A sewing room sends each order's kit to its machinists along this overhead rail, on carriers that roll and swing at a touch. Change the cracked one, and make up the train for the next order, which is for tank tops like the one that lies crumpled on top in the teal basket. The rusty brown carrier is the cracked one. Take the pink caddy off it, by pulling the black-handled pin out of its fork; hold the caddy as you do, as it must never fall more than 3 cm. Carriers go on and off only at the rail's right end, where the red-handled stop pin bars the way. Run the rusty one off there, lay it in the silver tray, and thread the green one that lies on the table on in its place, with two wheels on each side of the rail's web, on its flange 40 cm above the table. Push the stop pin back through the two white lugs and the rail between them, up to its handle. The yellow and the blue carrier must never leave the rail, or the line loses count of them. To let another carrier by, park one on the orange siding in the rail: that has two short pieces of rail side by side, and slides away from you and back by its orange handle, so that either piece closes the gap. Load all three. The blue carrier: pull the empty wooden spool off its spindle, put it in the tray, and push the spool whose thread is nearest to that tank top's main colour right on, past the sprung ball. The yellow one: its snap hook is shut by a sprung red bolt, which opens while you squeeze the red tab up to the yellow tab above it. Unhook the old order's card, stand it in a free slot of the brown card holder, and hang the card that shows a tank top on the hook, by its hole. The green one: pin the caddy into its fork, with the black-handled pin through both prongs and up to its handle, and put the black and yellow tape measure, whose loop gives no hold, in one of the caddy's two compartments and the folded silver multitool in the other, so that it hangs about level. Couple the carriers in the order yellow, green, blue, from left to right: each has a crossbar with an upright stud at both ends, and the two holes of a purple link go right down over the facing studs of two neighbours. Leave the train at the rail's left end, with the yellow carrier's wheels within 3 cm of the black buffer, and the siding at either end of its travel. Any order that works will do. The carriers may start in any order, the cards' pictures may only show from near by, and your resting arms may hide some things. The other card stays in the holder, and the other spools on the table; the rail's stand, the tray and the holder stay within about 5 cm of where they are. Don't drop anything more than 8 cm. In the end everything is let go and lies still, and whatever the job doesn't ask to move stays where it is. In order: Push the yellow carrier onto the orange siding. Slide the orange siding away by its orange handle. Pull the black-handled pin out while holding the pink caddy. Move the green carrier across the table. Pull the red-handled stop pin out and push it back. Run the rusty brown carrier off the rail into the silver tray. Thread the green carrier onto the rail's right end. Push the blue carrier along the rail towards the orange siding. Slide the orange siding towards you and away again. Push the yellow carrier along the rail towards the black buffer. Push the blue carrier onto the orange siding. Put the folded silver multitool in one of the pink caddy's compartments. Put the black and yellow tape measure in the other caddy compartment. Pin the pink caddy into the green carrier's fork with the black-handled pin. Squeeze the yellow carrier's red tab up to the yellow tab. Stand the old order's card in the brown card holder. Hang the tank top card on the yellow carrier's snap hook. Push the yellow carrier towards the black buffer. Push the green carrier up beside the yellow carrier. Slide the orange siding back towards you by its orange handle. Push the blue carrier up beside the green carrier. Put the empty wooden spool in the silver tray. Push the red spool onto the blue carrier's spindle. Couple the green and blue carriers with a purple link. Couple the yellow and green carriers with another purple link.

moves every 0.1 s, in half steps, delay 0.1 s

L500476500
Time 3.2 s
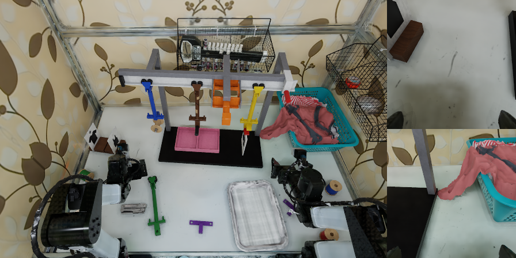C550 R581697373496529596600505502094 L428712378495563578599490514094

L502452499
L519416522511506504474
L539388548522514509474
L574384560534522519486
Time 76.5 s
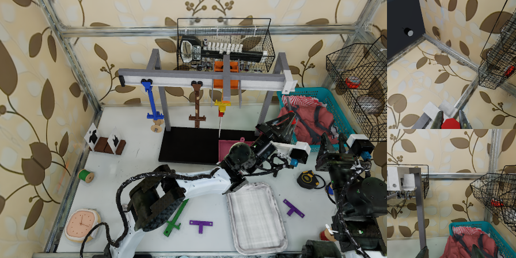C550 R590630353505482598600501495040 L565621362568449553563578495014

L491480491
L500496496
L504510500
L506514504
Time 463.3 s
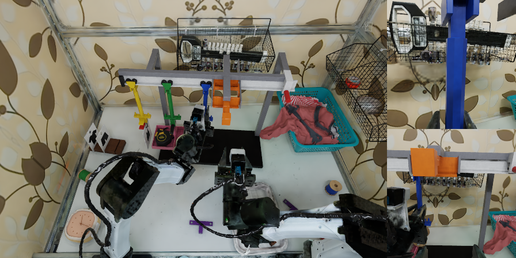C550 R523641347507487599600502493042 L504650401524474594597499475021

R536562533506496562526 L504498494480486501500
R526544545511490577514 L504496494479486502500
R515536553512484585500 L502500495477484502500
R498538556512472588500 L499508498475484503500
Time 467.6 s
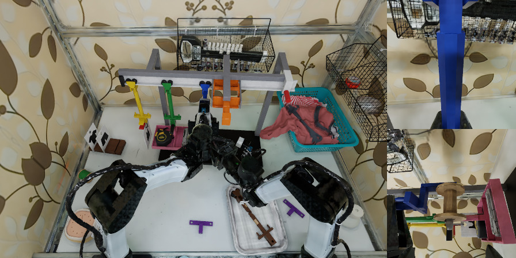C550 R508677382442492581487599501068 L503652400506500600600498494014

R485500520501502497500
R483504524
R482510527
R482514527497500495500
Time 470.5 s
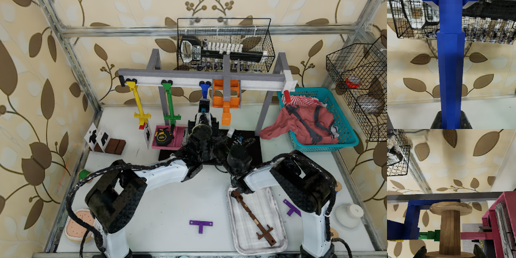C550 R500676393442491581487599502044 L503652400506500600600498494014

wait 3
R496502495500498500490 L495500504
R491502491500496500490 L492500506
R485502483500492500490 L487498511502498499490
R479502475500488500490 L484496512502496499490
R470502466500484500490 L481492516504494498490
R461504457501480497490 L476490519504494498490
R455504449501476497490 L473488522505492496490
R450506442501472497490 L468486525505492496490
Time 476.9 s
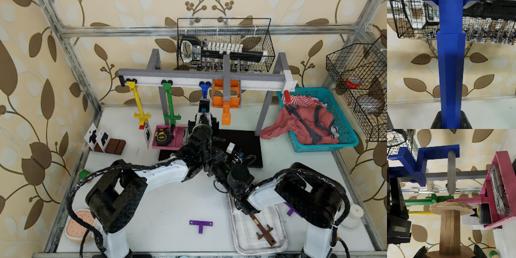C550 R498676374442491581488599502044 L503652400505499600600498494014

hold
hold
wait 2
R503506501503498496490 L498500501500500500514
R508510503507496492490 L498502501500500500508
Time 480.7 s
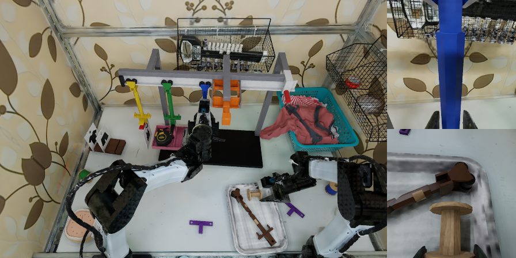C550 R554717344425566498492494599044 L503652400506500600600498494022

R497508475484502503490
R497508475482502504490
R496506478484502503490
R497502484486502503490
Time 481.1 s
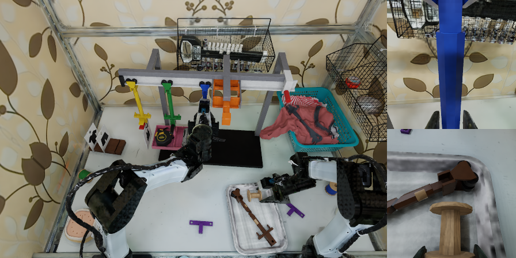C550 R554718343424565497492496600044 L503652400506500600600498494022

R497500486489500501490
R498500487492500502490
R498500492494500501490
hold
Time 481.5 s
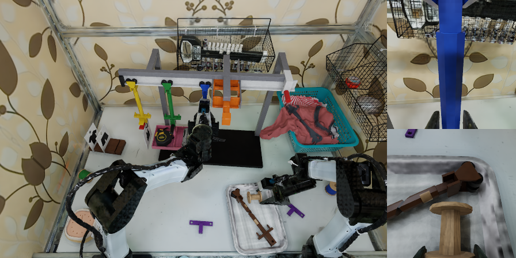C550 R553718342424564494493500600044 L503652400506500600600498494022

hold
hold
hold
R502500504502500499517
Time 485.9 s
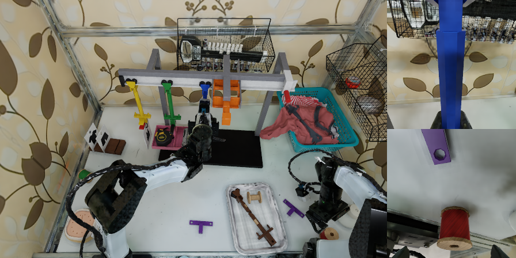C550 R605709312518591463588502547078 L503652400506500600600498494014

R513494480491504491500
R507494483493502495500
R506496484491500495500
R506496484492500497500
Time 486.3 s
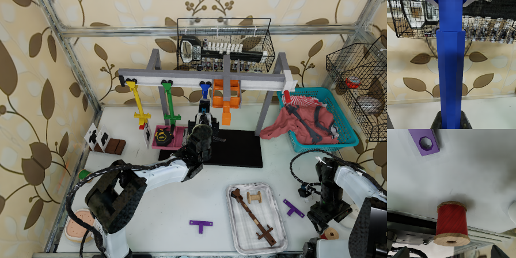C550 R606709311519591462589500545078 L503652400506500600600498494014

R505496487494500496500
R502498490
R500498496
hold
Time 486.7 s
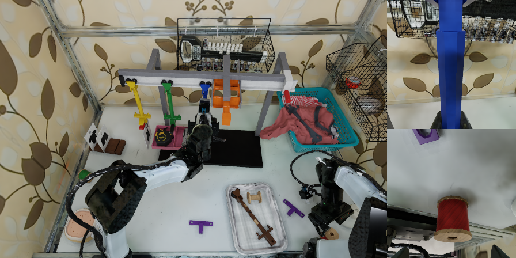C550 R607708309520589460589500545078 L503652400506500600600498494014

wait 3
R503508501501498502500
R504514500
R507524497
R511532495
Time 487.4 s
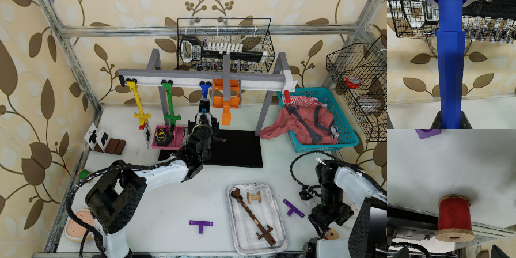C550 R607709308520589458590501544078 L503652400506500600600498494014

R516540492504494500500
R519544493506494499500
R521544497506494499500
R521540503508494498500
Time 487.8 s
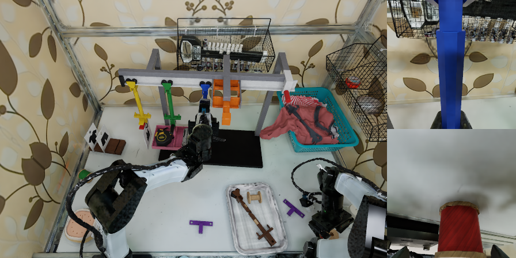C550 R608715303519588457590502544078 L503652400506500600600498494014

R519528506508494498500
R514520506506496499500
R510512511506496499500
R508508512504496500500
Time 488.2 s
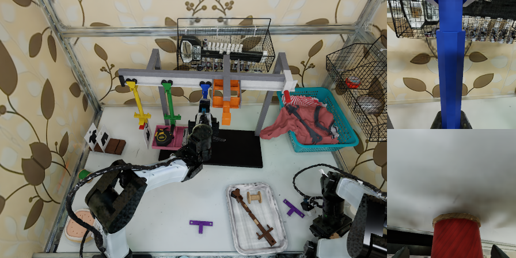C550 R610718303519589458590501544078 L503652400506500600600498494014

R505506511
R504504509
R504504509
R504504509
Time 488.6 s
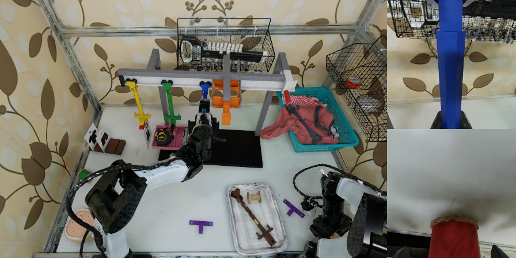C550 R610719303520589458590501544078 L503652400506500600600498494014

R503504507
R503502505
hold
hold
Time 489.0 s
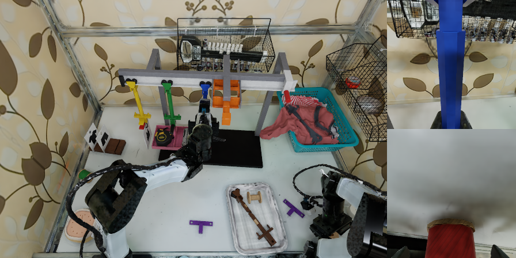C550 R611719304520589460589501545078 L503652400506500600600498494014

hold
R500500500500500500460
R500500500500500500460
R500500500500500500460
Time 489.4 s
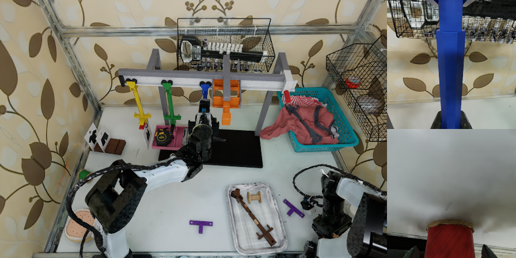C550 R611719304520589460589501545042 L503652400506500600600498494014

R499500498500500500460
R499500498500500500460
R500500500500500500460
R499500498
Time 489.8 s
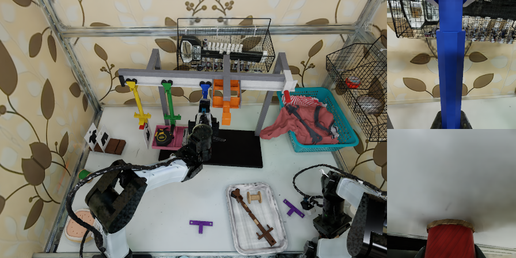C550 R611719304520589460589501545042 L503652400506500600600498494014

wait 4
R500482500
R500466500
R487442506502504504490
R477424516506508508490
R440430532514524524490
R402444541517540540490
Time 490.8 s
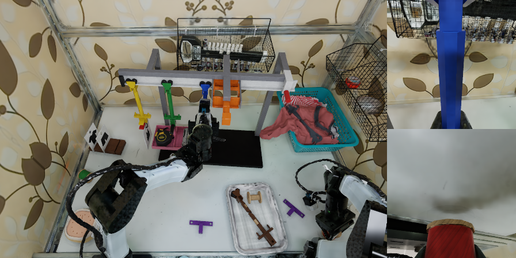C550 R610710307518591464590499544042 L503652400506500600600498494014

R371456550522552554490
R353458558525560561490
R342456568528568566490
R338452579532572571490
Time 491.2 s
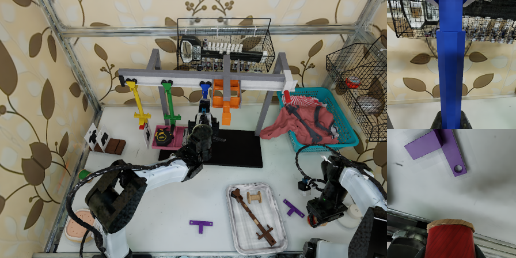C550 R592706316489596475595518524042 L503652400506500600600498494014

R335448587535574572490
R337444595538574573490
R337444599539574575490
R340444600536572578490
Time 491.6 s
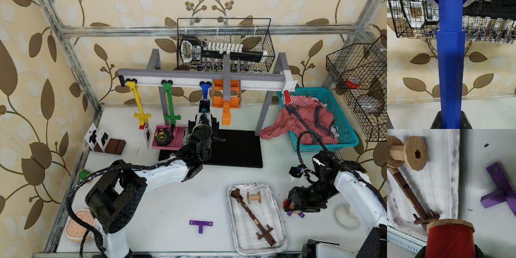C550 R569701326457590501590543500042 L503652400506500600600498494014

R345440607536572578490
R348432614537570580490
R354422620538570579490
R357408627541572580490
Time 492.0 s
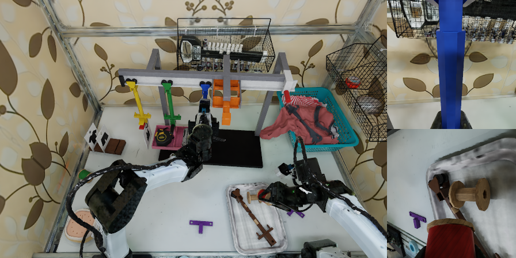C550 R547700334437573527572568483042 L503652400506500600600498494014

R364398633545574578490
R368386635550576580490
R372380634552578584490
R372372631555578586490
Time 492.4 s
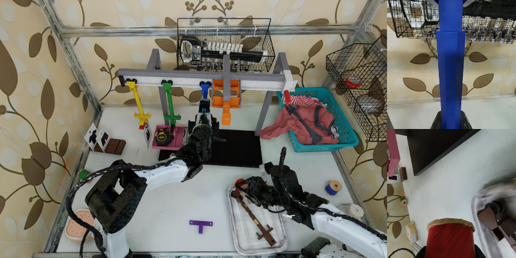C550 R528699346434555551551583476042 L503652400506500600600498494014

R379362626558578587490
R384354619560576591490
R393342610560572591490
R409332602558566592490
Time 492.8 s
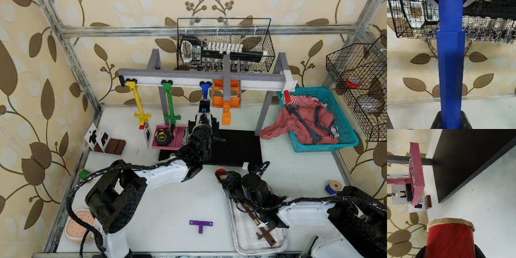C550 R509698359443533575528594480042 L503652400506500600600498494014

R436336587550554585490
R457352572541544576490
R481384561531530558490
R492412553522518545490
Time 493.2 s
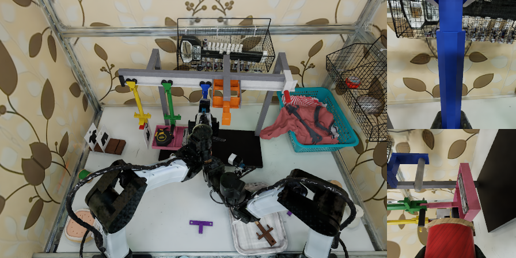C550 R499683372458503590499600496042 L503652400506500600600498494014

R499442543514508529490
R500458542510504522490
R498464532509500518490
R490468520508498516490
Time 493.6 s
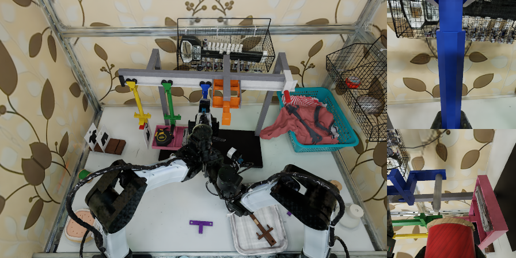C550 R501681378463499593493600498042 L503652400506500600600498494014

R491468509509498514490
R492472502509498514490
R494474501508498512490
R494474501508498512490
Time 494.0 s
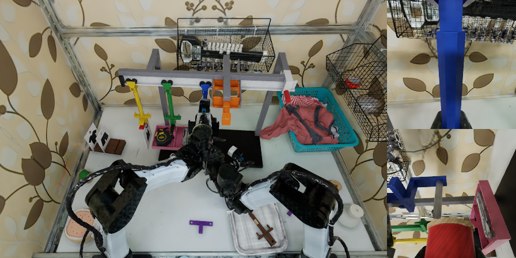C550 R501680379463499593493600498042 L503652400506500600600498494014

R494472501508496512490
R492472502508496512490
R492474502508496512490
R493474499508498512490
R493476499508498512490
R494480501506498508490
R494486501505498506490
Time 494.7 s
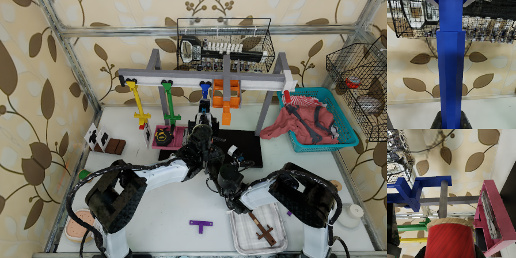C550 R501678379463495593490599501042 L503652400506500600600498494014

R496492500
hold
hold
hold
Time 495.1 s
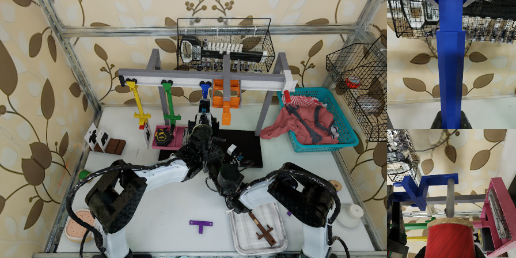C550 R500677380463492592487599503042 L503652400506500600600498494014

hold
R498500501
R499498503499500503490
R496496506500502504490
R495496507500502509490
R494496510501502511490
R495494513499504512490
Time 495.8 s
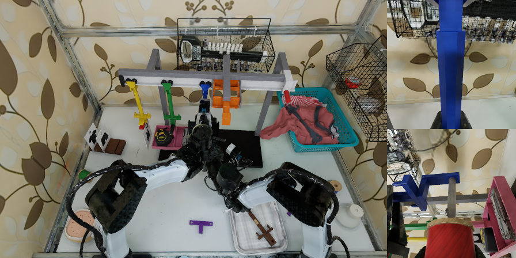C550 R499676380463491592484599503042 L503652400506500600600498494014

R497492512501504511490
R497492512501504511490
R500496509500504509490
R502500508499504507490
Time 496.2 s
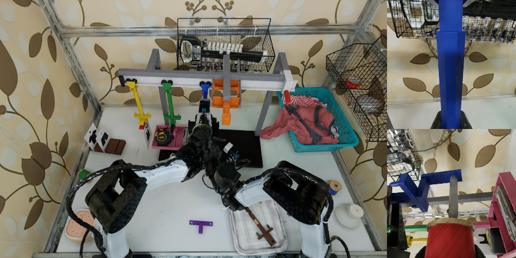C550 R497675382463489592479598504042 L503652400506500600600498494014

R503502505497502504490
R502504504
R501504502
R504504503
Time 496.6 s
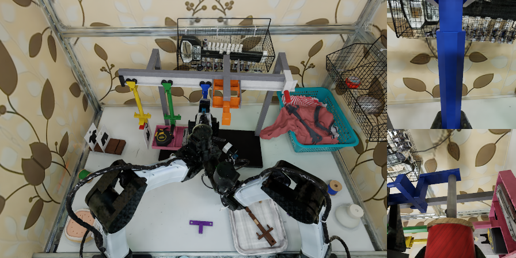C550 R497675382463489592477597503042 L503652400506500600600498494014

R504504503
R504504503
R504504503
R504504503
R504504503
R501504502
hold
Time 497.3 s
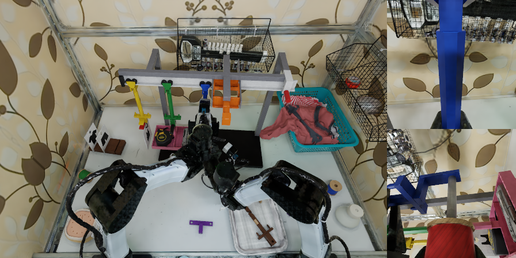C550 R497675382464489593477597503042 L503652400506500600600498494014

hold
hold
hold
hold
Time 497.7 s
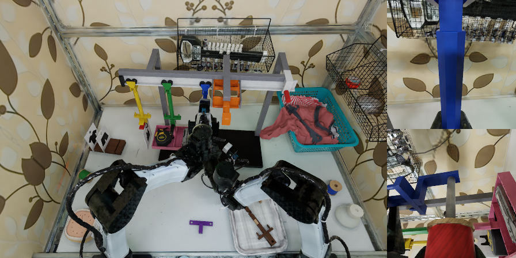C550 R497676383464489593478597503042 L503652400506500600600498494014

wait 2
R500500500502498499490
R500498500
R501498502
R503496505
R503496507
R502498508
R499498507
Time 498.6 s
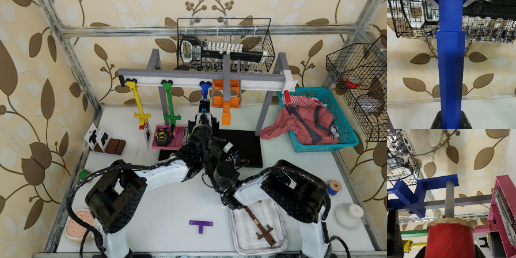C550 R498676384465489593478597503042 L503652400506500600600498494014

R498498505
R499498507
R501498506
R500500504
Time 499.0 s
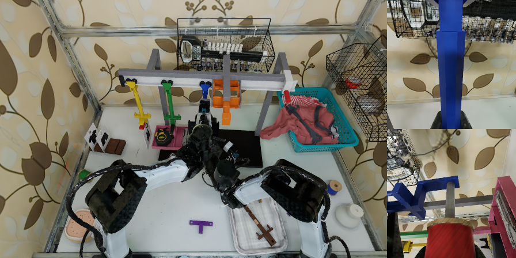C550 R498676384464489593478597503042 L503652400506500600600498494014

hold
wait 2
R503502505 L503502496
R505500506500502500490 L506502495500502500490
R512502512500506500490 L511504490499504503490
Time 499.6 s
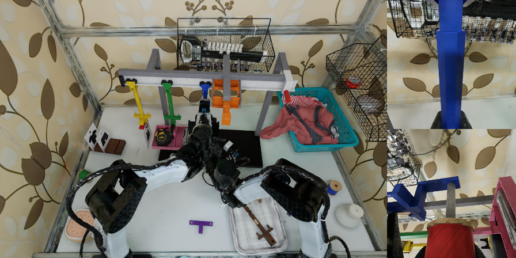C550 R498676385464489593477597503042 L503652400506500600600498494014

R517502516500508500490 L514506487
R524502522500510500490 L516508483497506504490
R531502527498514501490 L521512479497506504490
R536504533497516499490 L526514476495508504490
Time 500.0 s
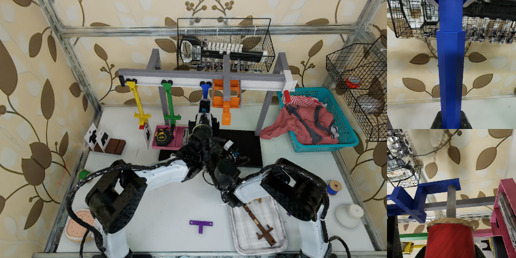C550 R498675386464488593477597504042 L504652400506500600600498493014

R543504537497518499490 L529516473495508504490
R546506540497520499490 L532520469495510507490
R550506543497522499490 L534522465493510508490
R553506545497524499490 L536524465493512508490
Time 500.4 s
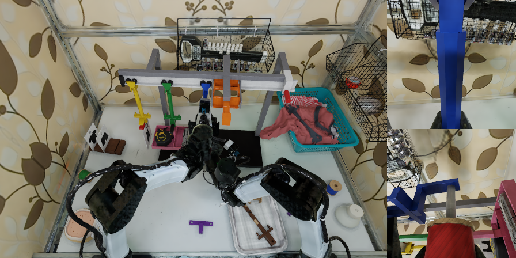C550 R499675386464488593477597504042 L504651400507499600600497493014

R558506545496526500490 L537524462493512508490
R552506533496522500490 L534524465494510510490
R550506529496522500490 L534524465493510512490
R550506529496522500490 L534524465493510512490
